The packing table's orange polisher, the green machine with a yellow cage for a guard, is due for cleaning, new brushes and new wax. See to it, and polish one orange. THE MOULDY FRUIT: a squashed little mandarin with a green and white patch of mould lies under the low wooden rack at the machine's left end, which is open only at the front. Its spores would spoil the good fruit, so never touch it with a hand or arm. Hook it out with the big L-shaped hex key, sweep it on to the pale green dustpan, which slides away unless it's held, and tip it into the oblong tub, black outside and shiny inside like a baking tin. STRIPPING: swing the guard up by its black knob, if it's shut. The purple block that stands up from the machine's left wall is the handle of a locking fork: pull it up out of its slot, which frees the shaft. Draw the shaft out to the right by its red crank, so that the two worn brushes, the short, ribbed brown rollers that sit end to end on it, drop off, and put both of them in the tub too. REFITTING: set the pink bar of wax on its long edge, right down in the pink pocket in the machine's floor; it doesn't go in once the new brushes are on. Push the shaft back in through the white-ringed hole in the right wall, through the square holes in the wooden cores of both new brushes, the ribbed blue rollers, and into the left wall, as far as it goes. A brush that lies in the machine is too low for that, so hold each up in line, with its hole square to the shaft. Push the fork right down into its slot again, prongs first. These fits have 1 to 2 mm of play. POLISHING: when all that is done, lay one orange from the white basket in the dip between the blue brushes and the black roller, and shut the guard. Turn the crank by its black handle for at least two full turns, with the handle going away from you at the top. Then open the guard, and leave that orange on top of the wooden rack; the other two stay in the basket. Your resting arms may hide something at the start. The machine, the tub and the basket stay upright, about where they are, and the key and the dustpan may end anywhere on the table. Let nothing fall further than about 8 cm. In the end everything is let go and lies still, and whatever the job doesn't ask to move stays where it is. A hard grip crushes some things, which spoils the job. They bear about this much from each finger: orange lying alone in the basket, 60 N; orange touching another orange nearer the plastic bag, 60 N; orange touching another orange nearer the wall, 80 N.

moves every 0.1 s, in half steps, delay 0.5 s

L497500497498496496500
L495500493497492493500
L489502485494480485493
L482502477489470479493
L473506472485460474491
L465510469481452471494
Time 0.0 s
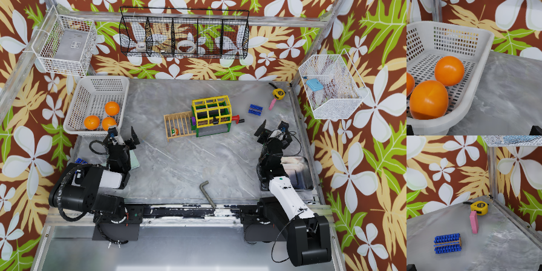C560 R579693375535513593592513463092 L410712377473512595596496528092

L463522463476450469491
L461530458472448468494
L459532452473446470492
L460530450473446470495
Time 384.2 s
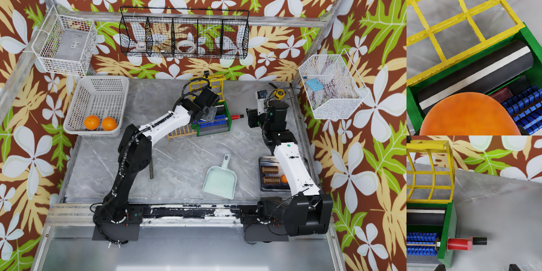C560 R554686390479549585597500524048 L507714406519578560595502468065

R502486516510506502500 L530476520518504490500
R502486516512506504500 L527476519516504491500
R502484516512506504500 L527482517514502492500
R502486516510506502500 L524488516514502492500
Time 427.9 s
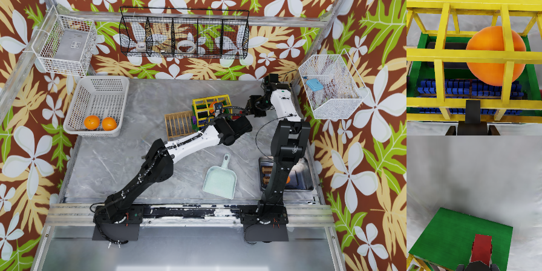C560 R554718409458588520520531407019 L517709389482560578598502521023

R481522560518502506500 L502516504495502498500
R484536550518502506500 L500516504495502498500
R485550543518500506500 L502514504495502498500
R488564529515500505500 L502516504495502498500
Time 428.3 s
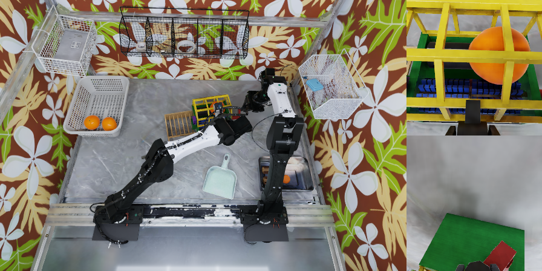C560 R552720415458590516520526406019 L517709389482560578598502521023

R492568512512502504500 L500516504495502498500
R497562493512502502500 L502516504495502498500
R501546482514502503500 L502516504495502498500
R501526487520500502500 L502516504495502498500
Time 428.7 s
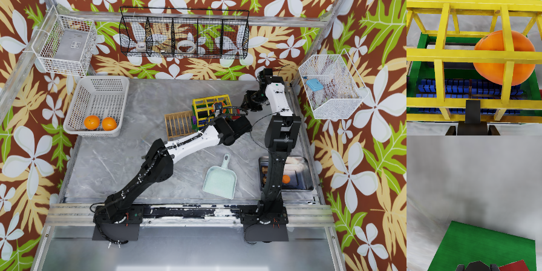C560 R552725418458589518520528406019 L517709389482559578598502521023

R503532477516500502500 L502516504493502499500
R506532463509500501500 L502516504492502497500
R510532450 L502516504494502496500
R510524442 L502516504495502498500
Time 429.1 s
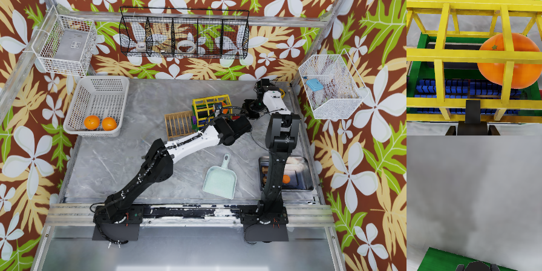C560 R552737413457589517519527406019 L517709389482559578598502521023

R513518436 L500514504495502498500
R511506437493500499500 L500514504495502498500
R511494437490500498500 L500516504495502498500
R509480444488498498500 L502516504495502498500
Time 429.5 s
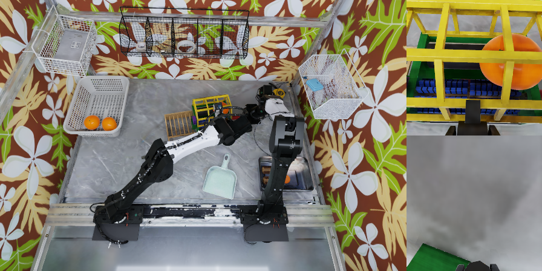C560 R553738409456586525519536409019 L517709389482559578598502521023

R508470451488498498500 L502516504495502498500
R503458464488498498500 L500516504493502499500
R499446477490498498500 L502516504493502499500
R498436494491498499500 L502516504495502498500
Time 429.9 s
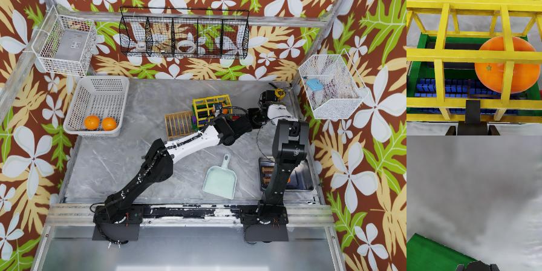C560 R554735403455585528518540410019 L517709389482559578598502521023

R496430510 L500514504495502498500
R491430530 L500514504495502498500
R486444540 L502516504495502498500
R486466540491500499500 L502516504493502499500
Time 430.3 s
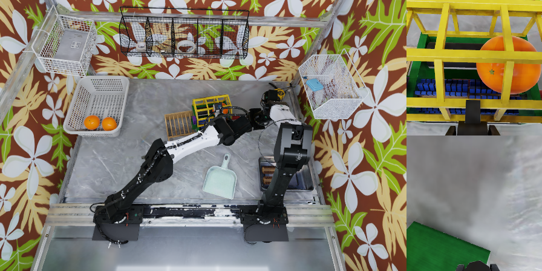C560 R555730400456586526519537409019 L517709389482559578598502521023

R484468546492500501500 L502516504493502499500
R482472555 L502516504495502498500
R480474562 L500514504495502498500
R480484562506500504500 L502514504495502498500
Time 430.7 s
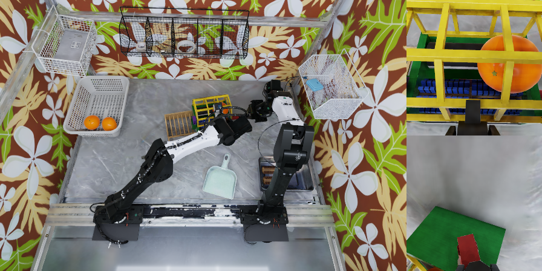C560 R554719405457586526519537409019 L517709389482559578598502521023

R480490567510500504500 L502516504493502499500
R483486557515500505500 L502516504493502499500
R483496548518502506500 L502514504493502499500
R485502541518502506500 L500514504495502498500
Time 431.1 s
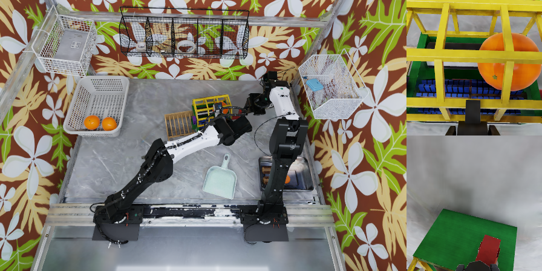C560 R553718411458589518520529406019 L517709389482559579598502521023

R485510541518502506500 L500514504495502498500
R486510538518500506500 L500514504495502498500
R488512533515500505500 L500514504495502498500
R489512526513502505500 L500516504493502499500
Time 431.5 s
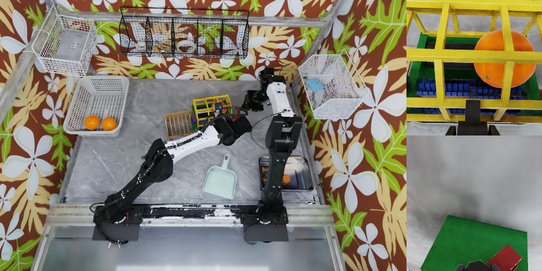C560 R552720415459590515520526406019 L517709389482559579598502521023

R491514521512502504500 L500516504493502499500
R492514516510502504500 L500514504495502498500
R494508511510500502500 L500514504495502498500
R494498507508500503500 L500514504495502498500
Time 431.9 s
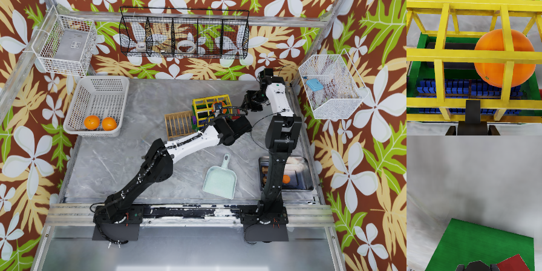C560 R552722417458589518520529406019 L517709389482559579598502521023

R493492505507500501500 L500516504493502499500
R493486505505500502500 L500514504493502499500
R495484504505500502500 L500514504495502498500
R495484504505500502500 L500514504495502498500
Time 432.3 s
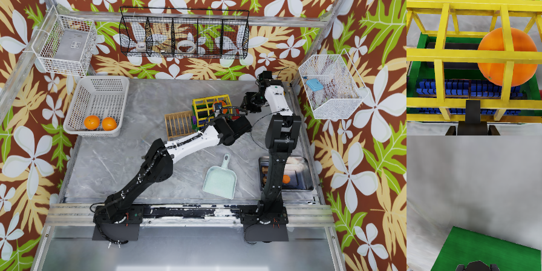C560 R551727418457588520520531407019 L517709389482559579598502521023

R493484505505500502500 L500514504495502498500
R495484504505500502500 L500514504493502499500
R493484505505500502500 L500514504495502498500
R495484504505500502500 L500514504495502498500
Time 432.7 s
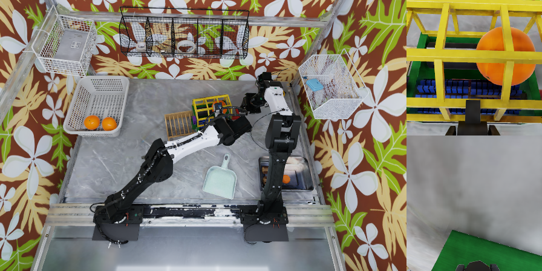C560 R551728418457588520520531407019 L517709389482559579598502521023

R495484504505500502500 L500514504495502498500
R493484505505500502500 L500514504493502499500
R493484505505500502500 L500514504493502499500
R495484504505500502500 L500514504495502498500
R493484505505500502500 L500514504495502498500
R493484505505500502500 L500514504495502498500
R495484504505500502500 L500514504493502499500
R495484504505500502500 L500514504493502499500
R495484504505500502500 L500514504495502498500
R495484504505500502500 L500514504495502498500
R495484504505500502500 L500514504495502498500
R493484505505500502500 L500514504493502499500
R495486504505500502500 L500514504493502499500
R495490504 L500514504495502498500
R495494504 L500514504495502498500
R496496506 L500514504495502498500
R496496506 L500514504493502499500
R496496506503500501527 L500514504493502499508
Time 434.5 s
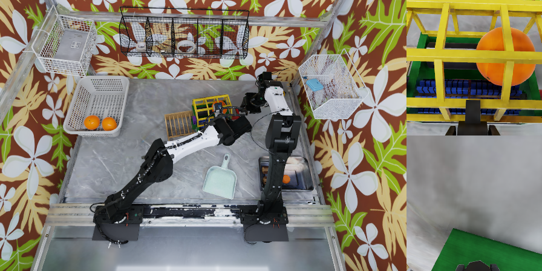C560 R551726418457588521520532407019 L517709389482559579598502521023

R496496506503500503527 L500514504495502498500
R503482501503500501517 L498488510504500498500
R510468498 L494462518513498499500
R527440487504500498500 L492438527519496499500
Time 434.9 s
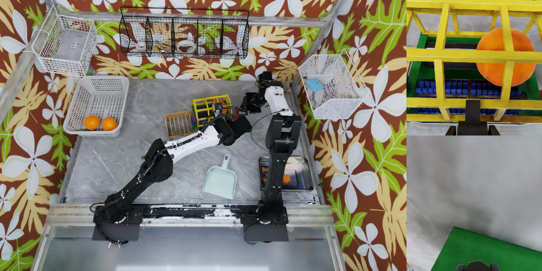C560 R551726418457588521520532407019 L517709389482559579598502521023

R542412481506498498500 L487414538528494499500
R545414468512488488500 L479388550537492500500
R546430459516480480500 L474366563546490501500
R530466464510480483500 L476376558544490497500
